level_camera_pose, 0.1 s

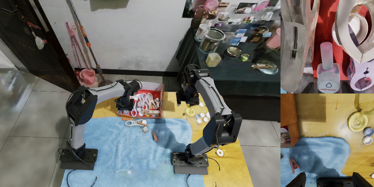R 269 743 426, 0 100 -1, 100 0 -4, 69. L -70 873 451, -1 100 -2, 100 1 -5, 41. Camera 923, 2 83 55, 100 -3 0
R567686357500600499600500496069 L483718363499600498600501495041

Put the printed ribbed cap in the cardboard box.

R567686357500600499600500496070 L481707361499600498600501495049
